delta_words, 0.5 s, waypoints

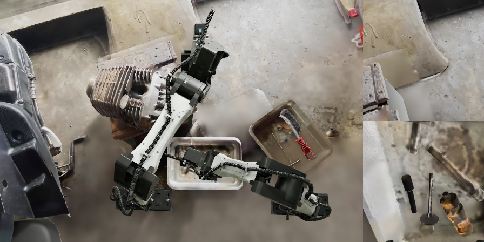R 91 1084 52, 3 100 0, 13 -1 99, 60. L 37 738 391, 1 63 78, 100 0 -1, 36. Camera 880, -2 97 22, 100 2 0

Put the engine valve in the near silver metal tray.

R right 5 up 3 tipright 1 L right 0 tipaway 0 close 1
